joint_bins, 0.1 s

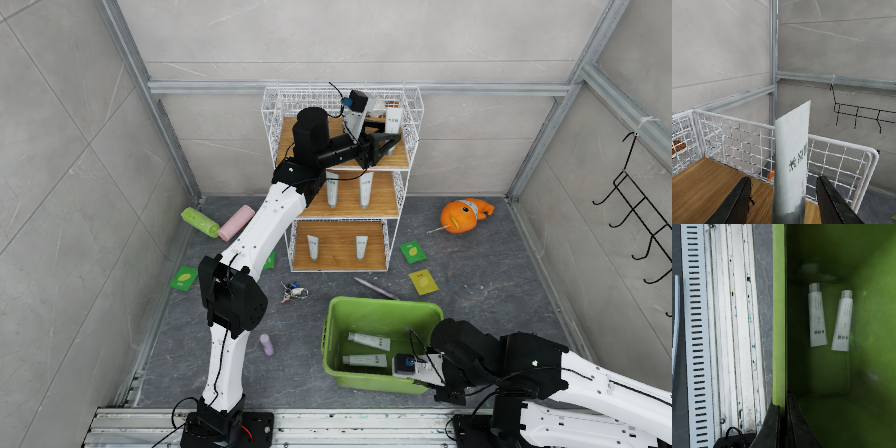R joints 66 48 46 -58 -6 -19, 70 -104 160, 11 50 -86, 99 -8 8, 3. L joints -26 121 130 -4 40 -4, 485 -50 462, 40 -91 7, -92 -40 3, 46. Camera -129 59 883, 65 1 -76, 1 -100 0

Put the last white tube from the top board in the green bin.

128 128 128 128 128 128 0 128 128 128 128 128 128 119
